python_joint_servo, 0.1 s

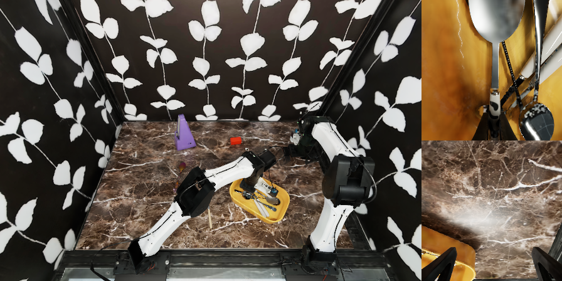R joints -3 114 99 -76 0 -3, 380 -325 124, -1 0 -100, -2 -100 0, 92. L joints -56 143 127 -64 -2 67, 299 -127 35, 10 -13 -99, -83 54 -15, 13. Camera -117 60 877, 63 0 -77, 0 -100 1
right.servo_j([-0.059, 1.990, 1.735, -1.318, -0.002, -0.047])
right.gripper.move(0.092)
left.servo_j([-0.974, 2.500, 2.210, -1.111, -0.033, 1.177])
left.gripper.move(0.013)

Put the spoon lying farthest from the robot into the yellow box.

left.servo_j([-0.974, 2.505, 2.226, -1.123, -0.028, 1.178])
left.gripper.move(0.000)
